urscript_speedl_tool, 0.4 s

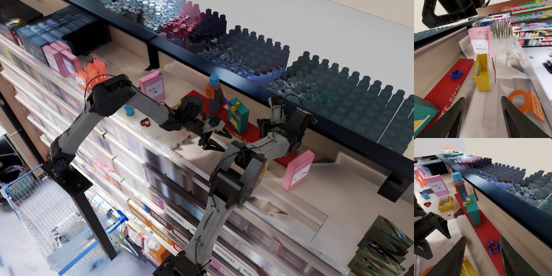R 210 834 808, -26 39 88, 96 6 26, 57. L 69 935 788, 87 32 -39, -45 13 -89, 62. Camera 1023, 0 75 66, 100 0 0

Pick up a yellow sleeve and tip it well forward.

speedl(in_tool([-0.002, 0.001, 0.000, 0.00, 0.00, 0.00]), a=5) # right
rq_move(98) # right
speedl(in_tool([-0.008, -0.012, 0.047, -0.01, 0.06, -0.08]), a=5) # left
rq_move(85) # left
